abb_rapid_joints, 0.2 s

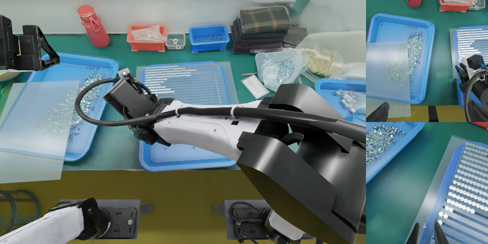R joints 55 111 67 -6 20 20, 323 140 62, 63 32 -71, 46 -89 1, 15. L joints 14 77 100 -84 7 11, 276 275 311, 49 0 -87, 1 -100 1, 92. Camera 50 1 552, 40 0 -91, 0 -100 0
T_ROB_R: MoveAbsJ [55.1,111.1,67.4,-5.5,20.1,20.1], vmax, fine, tool0;
T_ROB_R: g_MoveTo 15.2;
T_ROB_L: MoveAbsJ [13.5,77.2,99.5,-84.2,7.3,11.3], vmax, fine, tool0;
T_ROB_L: g_MoveTo 91.8;

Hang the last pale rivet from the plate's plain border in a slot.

T_ROB_R: MoveAbsJ [55.5,111.7,68.3,-6.2,21.0,21.2], vmax, fine, tool0;
T_ROB_R: g_MoveTo 14.7;
